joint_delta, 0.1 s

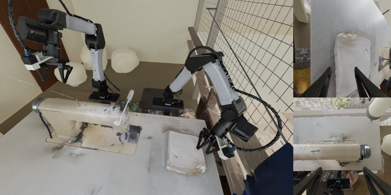R joints -13 78 99 -84 -6 -11, 277 -274 312, 46 0 -89, -1 -100 0, 93. L joints 45 118 75 -49 40 36, 331 403 32, 44 -48 -76, 2 -84 54, 55. Camera 693 194 603, -77 -12 -63, -16 99 0

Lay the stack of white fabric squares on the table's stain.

L493457511471471511501
